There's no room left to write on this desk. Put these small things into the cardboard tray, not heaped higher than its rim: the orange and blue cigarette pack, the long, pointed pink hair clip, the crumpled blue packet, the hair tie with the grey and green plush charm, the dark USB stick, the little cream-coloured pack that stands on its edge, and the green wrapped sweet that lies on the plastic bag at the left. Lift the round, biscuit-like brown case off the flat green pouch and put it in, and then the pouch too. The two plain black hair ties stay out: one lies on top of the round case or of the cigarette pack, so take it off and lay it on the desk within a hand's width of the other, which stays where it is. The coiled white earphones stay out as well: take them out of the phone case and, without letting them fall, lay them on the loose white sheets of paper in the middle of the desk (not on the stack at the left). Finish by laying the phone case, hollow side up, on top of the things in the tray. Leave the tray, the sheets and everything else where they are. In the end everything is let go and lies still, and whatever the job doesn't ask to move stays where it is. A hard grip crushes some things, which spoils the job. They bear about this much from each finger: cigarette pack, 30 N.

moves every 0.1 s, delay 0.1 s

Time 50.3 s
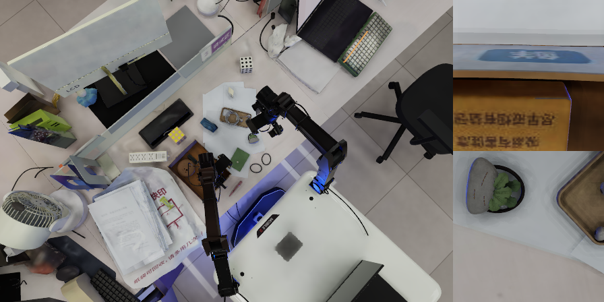C583 R537784318486599492448500585088 L482812264506600508571501430049

L501499500501500500511
L500499502501500500506
hold
hold
hold
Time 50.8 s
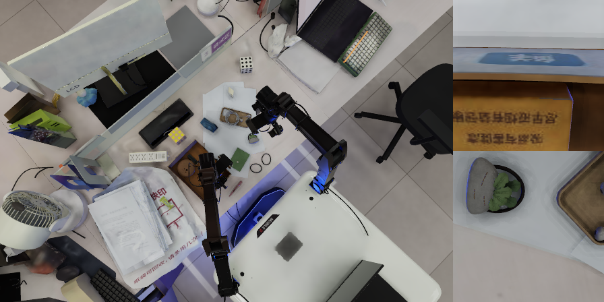C583 R537784318486599492448500585088 L483812265506599509571502430060

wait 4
L500483499
L501465498
L509453489500499499494
L517452479500499499494
L526468475501498498488
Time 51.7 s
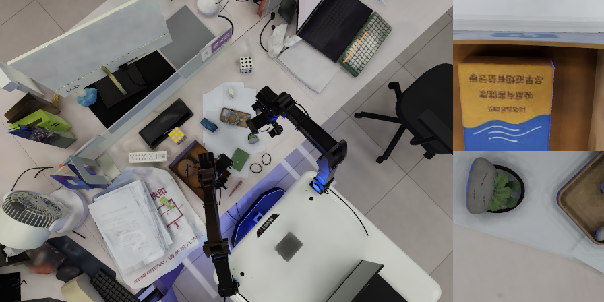C583 R537784318486599492448500585088 L485797262506599509572502430055

L530485474502497498488
L528496476503496498489
L526501481505496498494
L523505485505496497500
L519508488504496498500
